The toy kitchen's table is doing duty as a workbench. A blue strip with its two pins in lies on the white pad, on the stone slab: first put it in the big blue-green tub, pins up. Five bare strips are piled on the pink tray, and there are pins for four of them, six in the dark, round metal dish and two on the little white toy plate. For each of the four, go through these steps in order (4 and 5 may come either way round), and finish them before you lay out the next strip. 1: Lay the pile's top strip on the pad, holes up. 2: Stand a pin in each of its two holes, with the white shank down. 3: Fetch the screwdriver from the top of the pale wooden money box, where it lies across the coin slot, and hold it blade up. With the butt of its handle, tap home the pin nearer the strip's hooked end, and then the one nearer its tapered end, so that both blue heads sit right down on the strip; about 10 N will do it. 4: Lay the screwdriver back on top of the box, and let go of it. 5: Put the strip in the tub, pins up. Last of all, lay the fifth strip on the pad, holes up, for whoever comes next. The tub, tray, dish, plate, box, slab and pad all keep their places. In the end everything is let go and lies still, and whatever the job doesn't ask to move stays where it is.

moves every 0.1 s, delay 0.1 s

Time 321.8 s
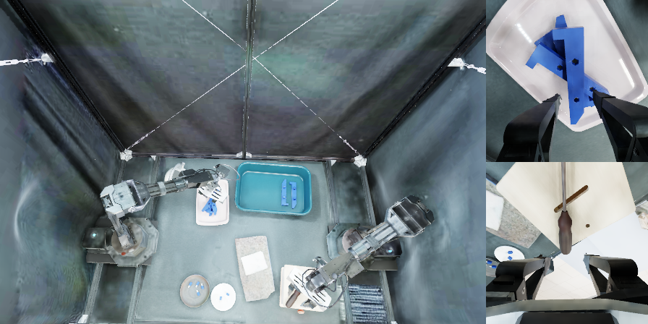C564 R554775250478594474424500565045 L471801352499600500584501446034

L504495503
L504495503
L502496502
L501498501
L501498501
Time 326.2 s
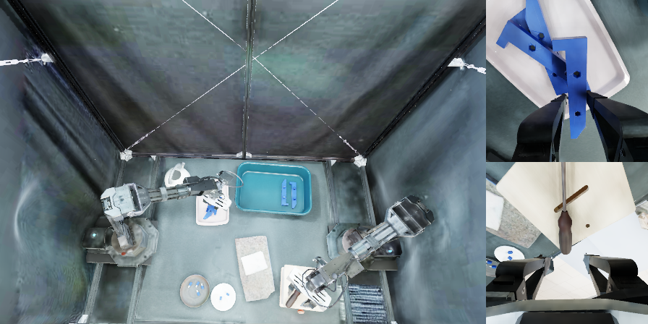C564 R554775250478594474424500565046 L476799342498600500586502450019

L517491462
L514491470
L517491472500501498490
L521490470500499497490
L524491464
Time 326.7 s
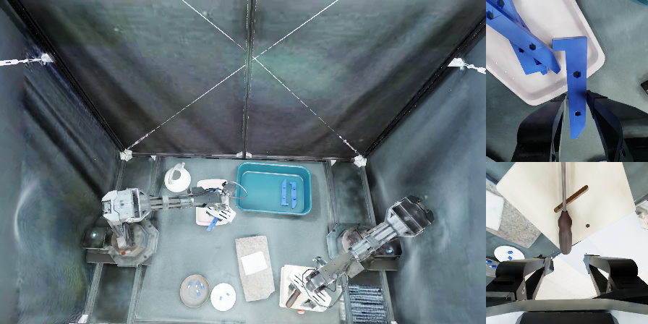C564 R554775250478594474424500565046 L481798328498600500587502451019

L519494471
L520496472
L524496471501499499490
L527496465
L521496471
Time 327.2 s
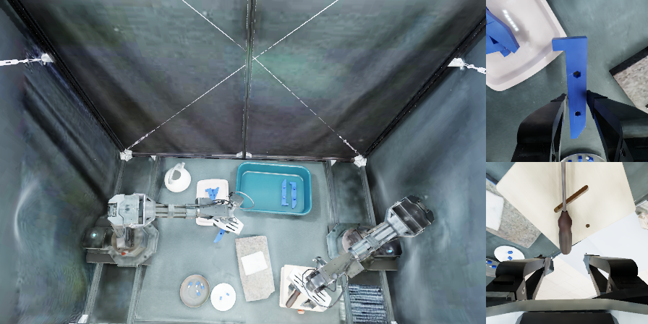C564 R554775250478594474424500565046 L489798315498600501588502453019

L522497474
L526497473500500498490
L530497469
L523497473
L524498474500501499490
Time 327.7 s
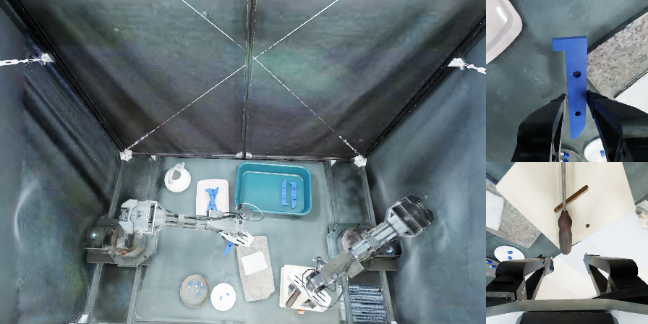C564 R554775250478594474424500565046 L498798304498600501588502453019

L529499474
L533500471500499499490
L525498476
L525499476
L528500477
